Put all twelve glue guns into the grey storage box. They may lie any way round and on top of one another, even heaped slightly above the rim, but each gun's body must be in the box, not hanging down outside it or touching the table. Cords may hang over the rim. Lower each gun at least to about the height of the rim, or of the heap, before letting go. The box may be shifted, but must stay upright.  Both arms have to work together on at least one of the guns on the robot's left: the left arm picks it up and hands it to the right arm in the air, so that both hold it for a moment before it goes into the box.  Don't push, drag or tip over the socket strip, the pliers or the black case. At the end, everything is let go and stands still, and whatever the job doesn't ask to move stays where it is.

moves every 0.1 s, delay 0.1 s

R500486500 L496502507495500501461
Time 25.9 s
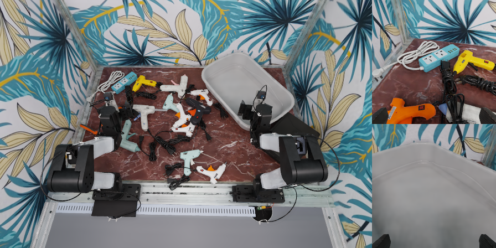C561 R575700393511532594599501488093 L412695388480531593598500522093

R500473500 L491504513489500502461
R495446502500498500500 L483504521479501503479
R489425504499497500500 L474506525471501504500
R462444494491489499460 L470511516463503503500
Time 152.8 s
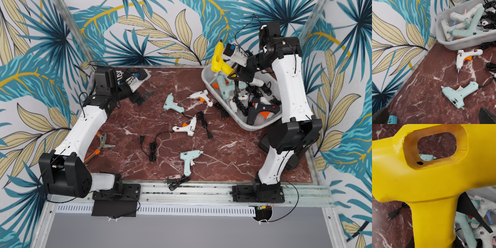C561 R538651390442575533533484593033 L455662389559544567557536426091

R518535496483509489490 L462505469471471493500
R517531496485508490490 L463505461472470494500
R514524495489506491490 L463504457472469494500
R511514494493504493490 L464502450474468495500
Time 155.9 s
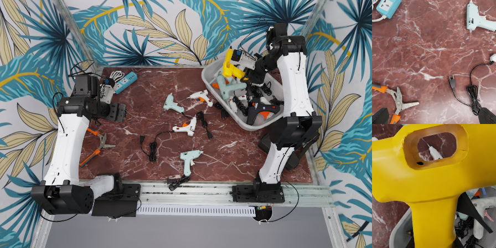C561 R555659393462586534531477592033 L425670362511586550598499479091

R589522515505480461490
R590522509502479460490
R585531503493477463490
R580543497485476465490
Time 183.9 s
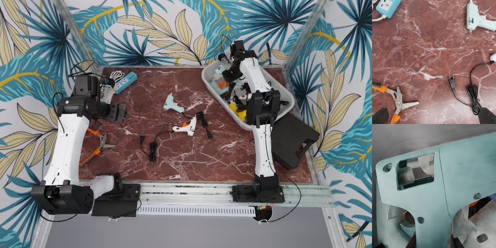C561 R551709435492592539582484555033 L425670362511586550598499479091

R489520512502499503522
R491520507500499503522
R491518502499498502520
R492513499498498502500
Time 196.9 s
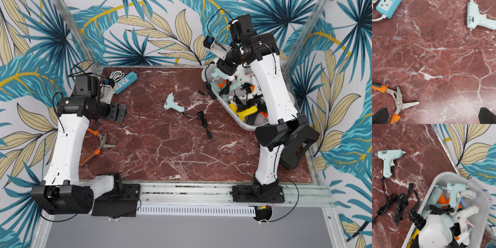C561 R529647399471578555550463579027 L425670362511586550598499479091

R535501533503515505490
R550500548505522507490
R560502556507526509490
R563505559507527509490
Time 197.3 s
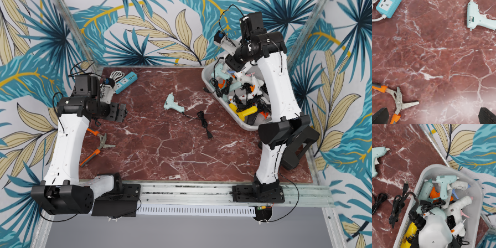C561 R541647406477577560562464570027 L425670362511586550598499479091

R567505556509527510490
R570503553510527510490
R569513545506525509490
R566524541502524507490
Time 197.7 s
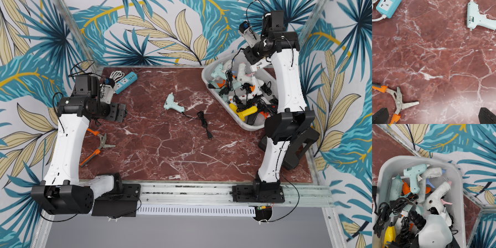C561 R564651420490573568581466548027 L425670362511586550598499479091

R548550529492518505490
R531569518483512504490
R516579507477507503490
R508585499473504503490
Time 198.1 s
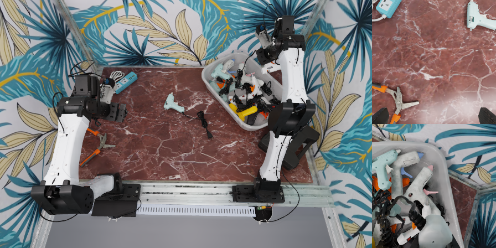C561 R580666428500579561590473535027 L425670362511586550598499479091

R511578487472503502490
R514570476471502501490
R518561468472502501490
R520555466474501501490
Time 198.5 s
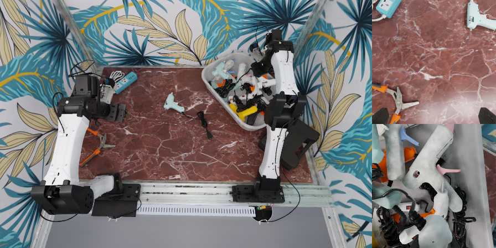C561 R582691425499593537591485539027 L425670362511586550598499479091

R516548469477500502490
R511545473480500502490
R506541478483499502490
R504537481485499502490
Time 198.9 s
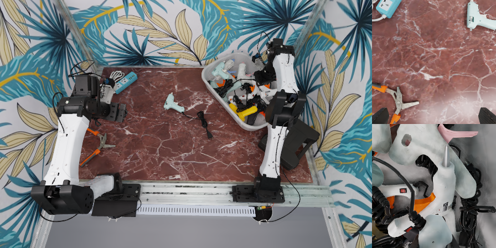C561 R588703419499598521592493539026 L425670362511586550598499479091

R503527485489499502522
R502520488491500501522
R502514489493500501520
R502512491494500501500
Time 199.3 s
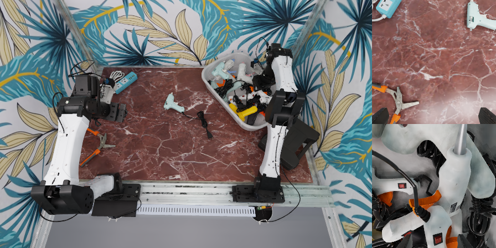C561 R588708417498599515591496541047 L425670362511586550598499479091

R502512491494500501500
R502511491494500501500
R502497492498501501500
R501482493502501500500
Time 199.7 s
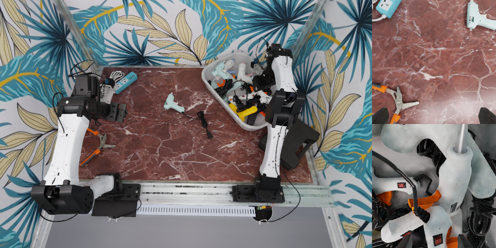C561 R588709416498599513591497541047 L425670362511586550598499479091

R497456497509500500500
R492430502516498499500
R468422508521494500505
R445426513522490502505
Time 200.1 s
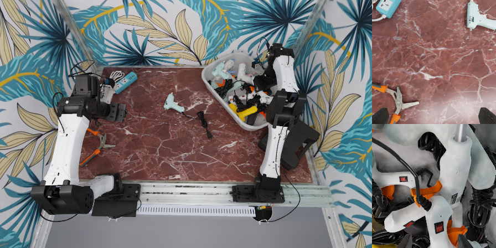C561 R588704414498599515591496541049 L425670362511586550598499479091

R419451514517485504500
R405476515512483506500
R405491512509485507500
R408495509508486507500
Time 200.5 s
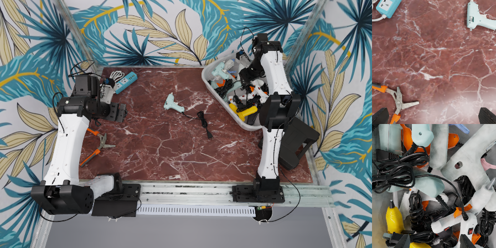C561 R564692417493596527583491555052 L425670362511586550598499479091

R410499505507487508500
R409503500506487508500
R408505494505487509500
R407506489505487509500
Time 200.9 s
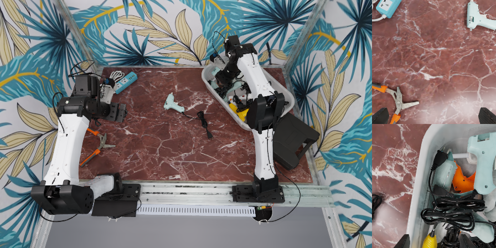C561 R536693416483594528572492569052 L425670362511586550598499479091

R410514483503487508500
R412520480502487508500
R418527476500488507500
R422530474500489507500
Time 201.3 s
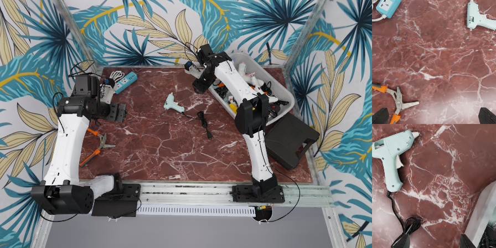C561 R508699408474593525559495580052 L425670362511586550598499479091

R438524478500491506500
R451516484501494506500
R470505495502498506500
R483499502502500505500
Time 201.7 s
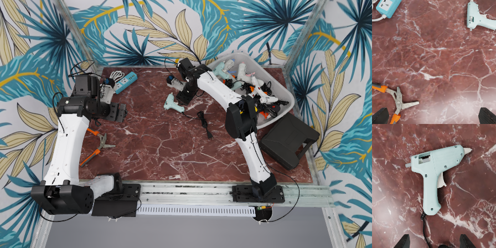C561 R490708399470593519550498587052 L425670362511586550598499479091

R490496504502501505500
R491496504501501504500
R492496503501501504500
R492496503501501504500
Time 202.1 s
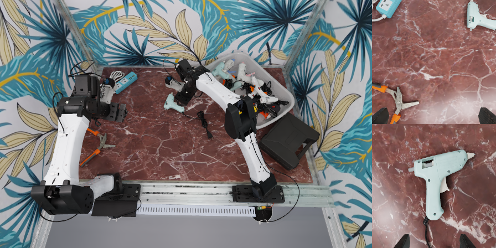C561 R489708399469593520550498587052 L425670362511586550598499479091

R493495503501501504500
R494496502501500503500
R496497502
R497497501
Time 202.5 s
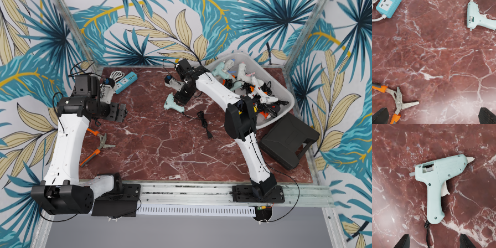C561 R487708400467592520550499586052 L425670362511586550598499479091

R498498501
R499498501
hold
hold
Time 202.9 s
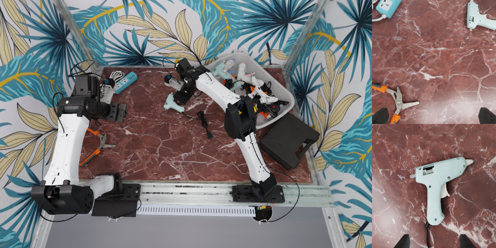C561 R487707400466592521550499586052 L425670362511586550598499479091

hold
hold
R498513500498501496500
R496526501496501493500
R496542500494502489500
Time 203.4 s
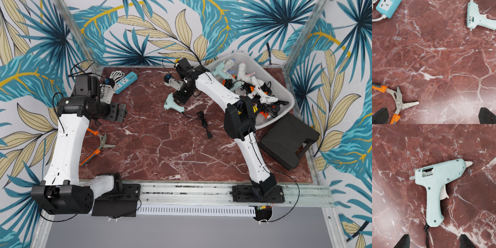C561 R485708401466592521550499586052 L425670362511586550598499479091

R501554495492502485500
R505550494493502487500
R506541495495502490500
R506529498498502494500
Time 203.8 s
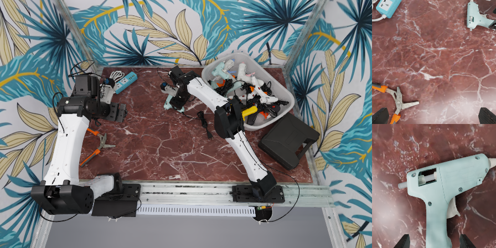C561 R483724401475596515550500586052 L425670362511586550598499479091

R503523501500502496500
R502516501500501497500
R503514500500501497500
R504511498499501497500
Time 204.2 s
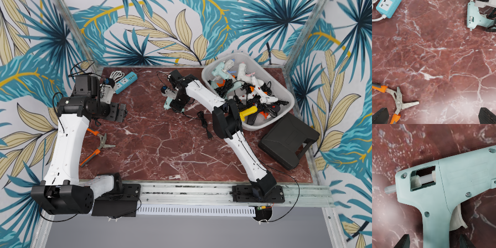C561 R483730402477596514551500586052 L425670362511586550598499479091

R504505499
R504504498
R504505498
R504505498
R503504498
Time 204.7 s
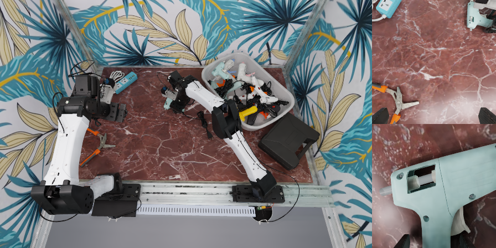C561 R483731402477596514552500586052 L425670362511586550598499479091

R503502498
R502502498
R502502498
R502502498
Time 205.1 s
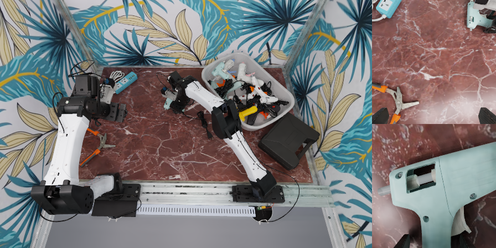C561 R483731402478596514552499586052 L425670362511586550598499479091

R502502498
R502502498
R502502498
R502502498
R502502498
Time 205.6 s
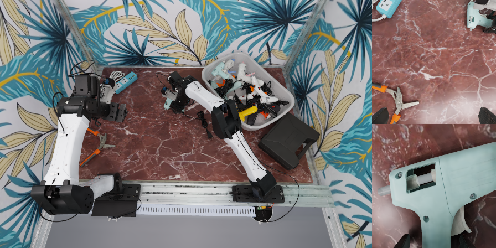C561 R483731402478596515552499586052 L425670362511586550598499479091

R502502498
R502502498499500499460
R502502498499500499460
R502500498499500499467
R501499499499500499472
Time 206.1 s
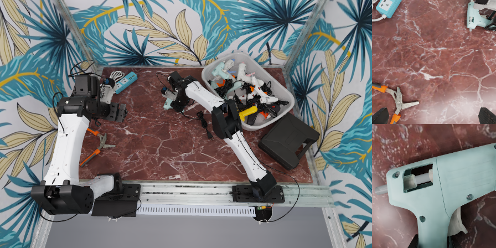C561 R483731402478596515552499585029 L425670362511586550598499479091

R501499499499500499472
R501499499499500500472
R501487499500500500490
R501475500501500501490
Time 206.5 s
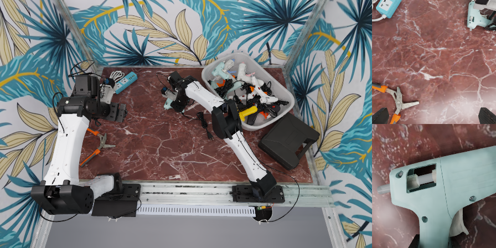C561 R483731402478597515552499585029 L425670362511586550598499479091

R501460500503500502490
R499445503506500504490
R498422506510500508490
R497398507515500512490
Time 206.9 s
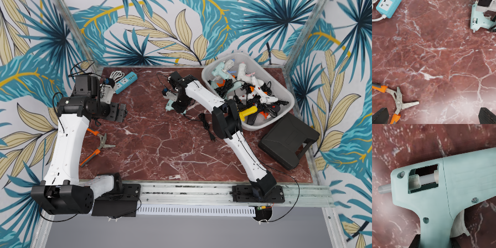C561 R486730398482598510552501585028 L425670362511586550598499479091

R503377516520502516490
R512369522522504518490
R528379527521507517490
R542395530519510514490
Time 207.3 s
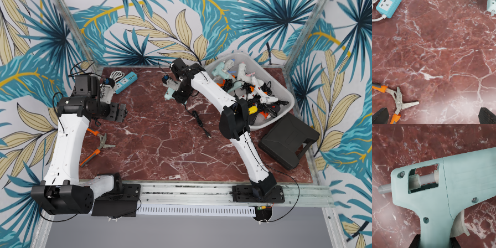C561 R488703400474594522554495584028 L425670362511586550598499479091

R550403529518511513490
R551404525519511513490
R550401518520510513490
R550399512521510512490
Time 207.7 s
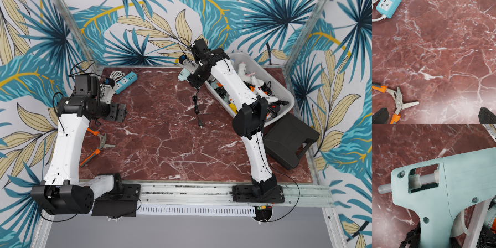C561 R506683409472589536566491575028 L425670362511586550598499479091

R539412506519507511490
R529425503518505509490
R513443502515502508490
R504455501513500507490
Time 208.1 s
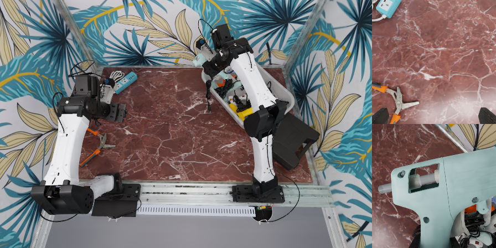C561 R519666411472584547573487567028 L425670362511586550598499479091

R499463502511499506490
R498465503511499506490
R498462504511499506490
R498463504511499506490
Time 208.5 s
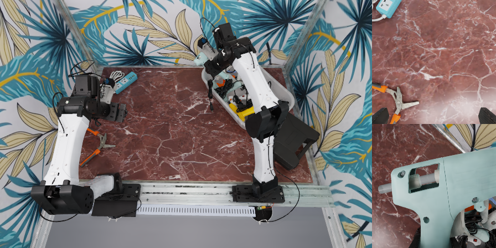C561 R520665410472583548574487566028 L425670362511586550598499479091

R498464504511499506490
R498472503509499505490
R498481503507499503490
R498491503504500501490
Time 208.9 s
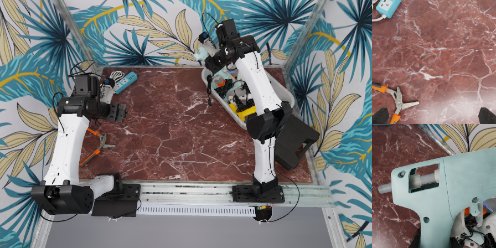C561 R520657410468578553574485566028 L425670362511586550598499479091

R499499503
R500502503
R501503502
R501505502
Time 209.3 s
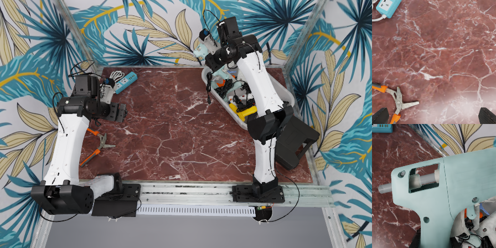C561 R519654411466576556574484566028 L425670362511586550598499479091

R501509502
R501509502
R500509501
R500509501
R500508501
R500508501
R500507501
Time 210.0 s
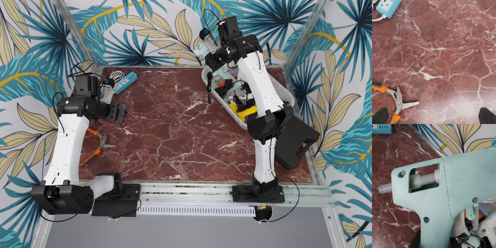C561 R519654411467576556574484565028 L425670362511586550598499479091

R500504500
R501501498
R501499498
R501499498
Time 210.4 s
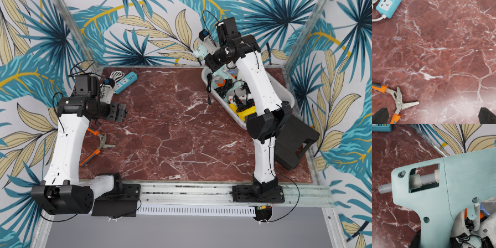C561 R519656412467577555574484566028 L425670362511586550598499479091

R501498498
R500498498
R500498498
R500498499
R501498499
R501498499
R500498499
R500497499
R500495499
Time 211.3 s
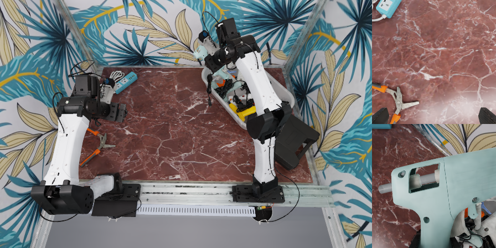C561 R519657411467577554574485566028 L425670362511586550598499479091

R500495499
R513495499500501500490
R526496498499502498490
R549497494497503496490
R567498490495504494490
R577499481493504493490
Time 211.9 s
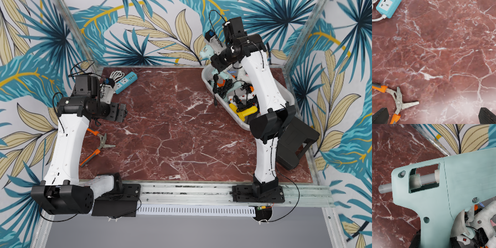C561 R529657412472579554576483563028 L425670362511586550598499479091

R578500475492504493490
R574503465489502494490
R570505460488502495490
R562521457484501496490
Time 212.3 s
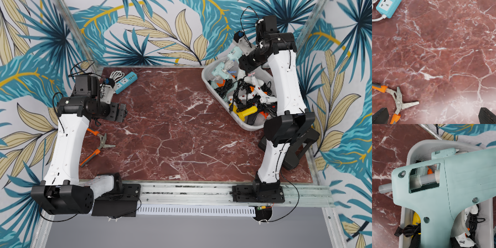C561 R557656406483584551581482556028 L425670362511586550598499479091

R555536454480500498490
R531560467477498500490
R510577480475497502490
R490582498480495503490
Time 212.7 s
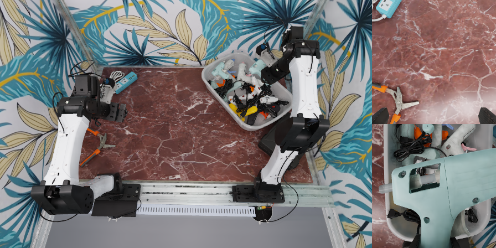C561 R577666393490593536583488554028 L425670362511586550598499479091

R483578512486496503490
R479572523493497502490
R478567529497498502490
R483554525
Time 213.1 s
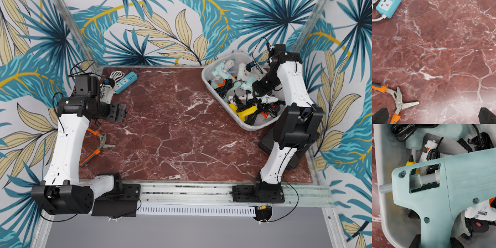C561 R574689394487597521581498558028 L425670362511586550598499479091

R487545521
R491538515
R492536511
R493529506497501501522
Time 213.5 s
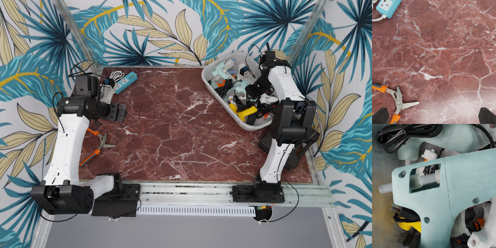C561 R571700400487596524581497559028 L425670362511586550598499479092

R494523502496500501522
R494517499496500501520
R494517496495500501500
R494517494494500501500
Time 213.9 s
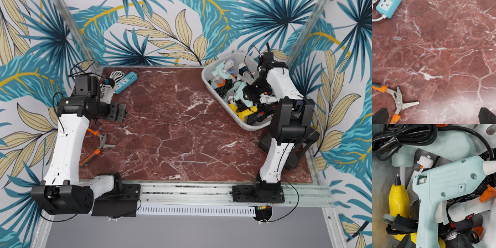C561 R571703402487596527581495558049 L425670362511586550598499479092

R494517493493500501500
R496504493494500501500
R499489493495500501500
R501462494499503501500
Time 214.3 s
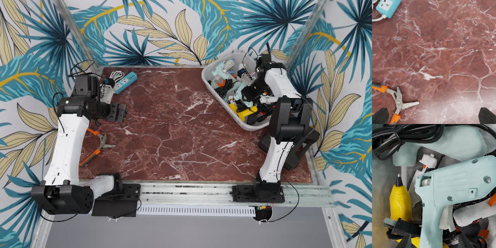C561 R570705401487596523581498558049 L425670362511586550598499479092

R503441497503506501500
R504432492509515501540
R506428484514523502540
R508429478520530504524
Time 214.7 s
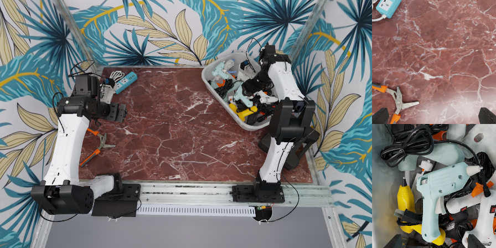C561 R570692402488595528585496552078 L425670362511586550598499479092

R508432479524534505500
R508445483526534508500
R508454490527534510500
R509465496523528510500
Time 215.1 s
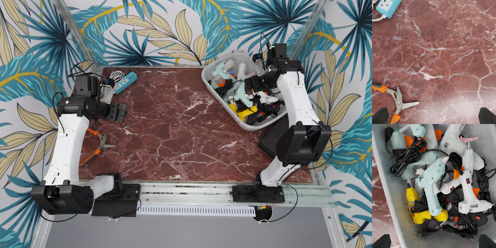C561 R571674393495587549597493523092 L425670362511586550598499479092

R508469502520523509500
R506475507515515506500
R504482507511509503500
R504485506508505501500
